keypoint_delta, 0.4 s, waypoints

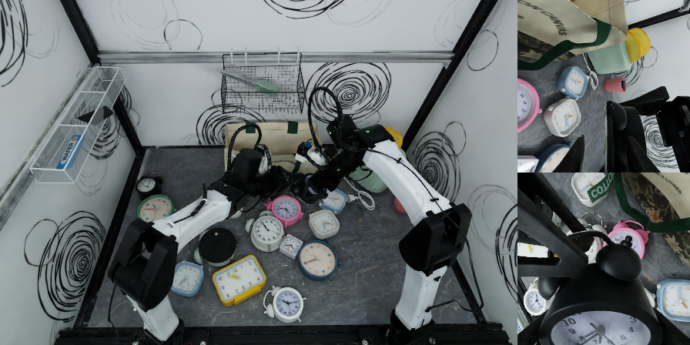R 161 660 491, -47 88 7, 54 23 81, 85. L 95 654 508, 80 41 43, 48 -87 -6, 41. Camera 886, 0 77 64, 100 0 0

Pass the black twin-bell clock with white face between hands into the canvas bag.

R500500500508503512493497489 L500494502499500502504493503
